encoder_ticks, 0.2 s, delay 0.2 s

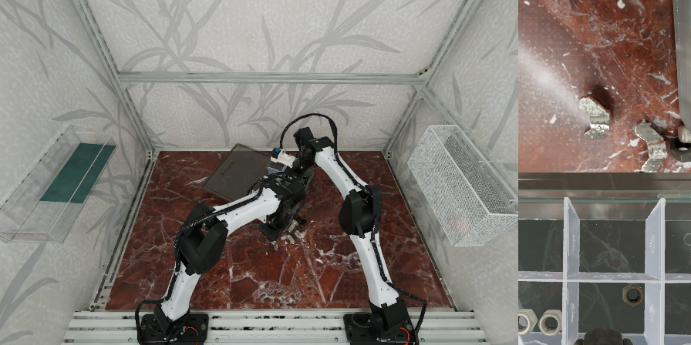R joints 20 146 143 -67 -18 -40, 512 -57 96, 19 41 -89, 90 -44 -1, 20. L joints -49 120 100 -69 0 -99, 270 1 77, 0 -1 -100, 78 -63 1, 38. Camera -117 51 886, 63 0 -77, 0 -100 0
2280,3706,3671,1289,1838,1594,20,1493,3418,3186,1268,2048,920,38

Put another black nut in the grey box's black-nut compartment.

2280,3706,3672,1289,1838,1594,7,1495,3414,3181,1264,2047,919,39
